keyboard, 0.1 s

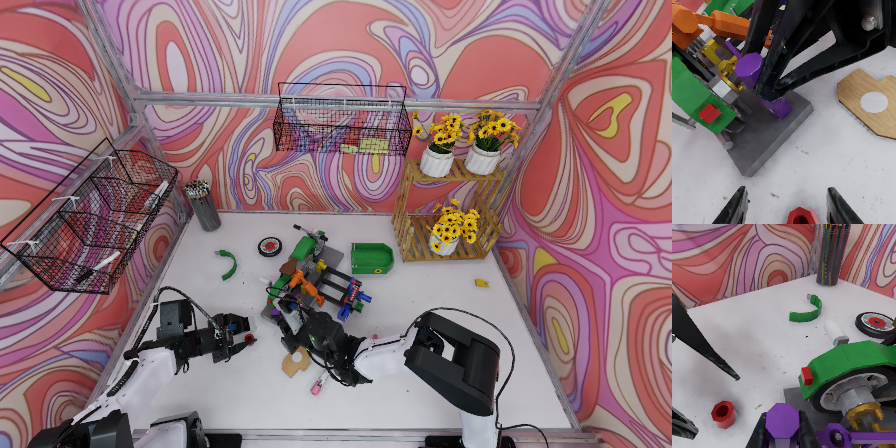R -131 708 359, -78 24 58, 59 0 80, 17. L -203 738 331, 71 53 46, 31 35 -88, 47. Camera 818, 2 72 70, 100 -2 0

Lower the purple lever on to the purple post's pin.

R> f3 x17
